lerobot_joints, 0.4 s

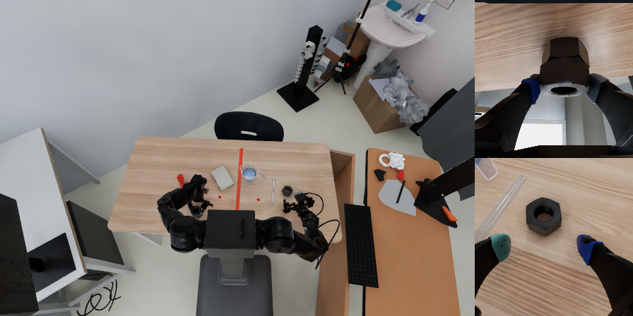R joints -2 47 -24 55 34 20 19, 271 -296 49, 79 24 -57, 30 -95 1, 77. L joints -47 -32 76 61 -65 10 88, 200 202 46, -47 17 -86, -34 -94 1, 51. Camera -163 -38 1292, 47 3 -88, 2 -100 -2
{"right_j1.pos": -1.8, "right_j2.pos": 46.8, "right_j3.pos": -24.0, "right_j4.pos": 54.8, "right_j5.pos": 34.4, "right_j6.pos": 20.4, "right_j7.pos": 18.8, "right_grip.pos": 81, "left_j1.pos": -47.1, "left_j2.pos": -31.8, "left_j3.pos": 75.9, "left_j4.pos": 60.6, "left_j5.pos": -64.9, "left_j6.pos": 9.8, "left_j7.pos": 87.5, "left_grip.pos": 54}

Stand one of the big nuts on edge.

{"right_j1.pos": -1.8, "right_j2.pos": 46.8, "right_j3.pos": -24.0, "right_j4.pos": 54.8, "right_j5.pos": 34.4, "right_j6.pos": 20.5, "right_j7.pos": 18.8, "right_grip.pos": 81, "left_j1.pos": -47.1, "left_j2.pos": -35.9, "left_j3.pos": 75.5, "left_j4.pos": 72.3, "left_j5.pos": -64.4, "left_j6.pos": 12.2, "left_j7.pos": 87.5, "left_grip.pos": 11}
